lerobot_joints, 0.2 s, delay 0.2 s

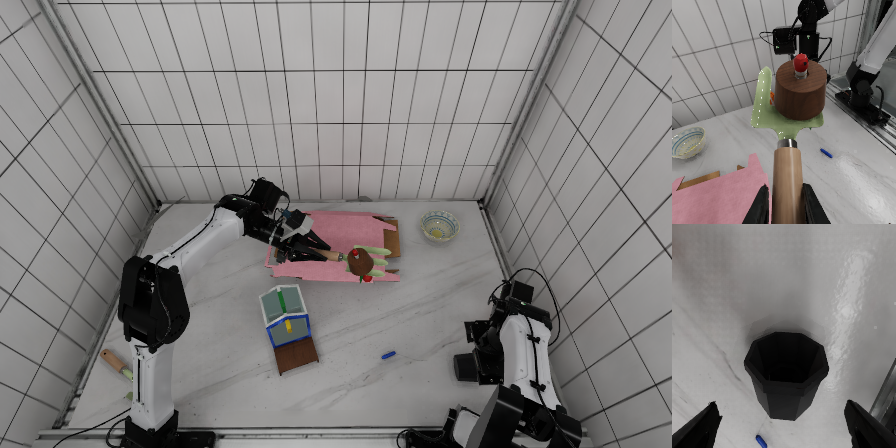R joints -27 67 43 -62 -3 62, 165 -380 83, 8 2 -100, -100 -2 -8, 86. L joints -24 120 108 -55 74 74, 348 -26 249, -27 -93 -24, -95 30 -12, 23. Camera -130 -64 898, 66 1 -75, 0 -100 -1
{"right_j1.pos": -27.5, "right_j2.pos": 66.9, "right_j3.pos": 42.7, "right_j4.pos": -61.8, "right_j5.pos": -3.0, "right_j6.pos": 61.9, "right_grip.pos": 94, "left_j1.pos": -24.1, "left_j2.pos": 120.3, "left_j3.pos": 107.6, "left_j4.pos": -55.2, "left_j5.pos": 73.9, "left_j6.pos": 74.0, "left_grip.pos": 25}

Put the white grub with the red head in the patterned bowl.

{"right_j1.pos": -27.6, "right_j2.pos": 67.4, "right_j3.pos": 42.0, "right_j4.pos": -65.3, "right_j5.pos": -1.6, "right_j6.pos": 61.6, "right_grip.pos": 94, "left_j1.pos": -24.1, "left_j2.pos": 120.3, "left_j3.pos": 107.9, "left_j4.pos": -55.2, "left_j5.pos": 73.5, "left_j6.pos": 73.9, "left_grip.pos": 0}
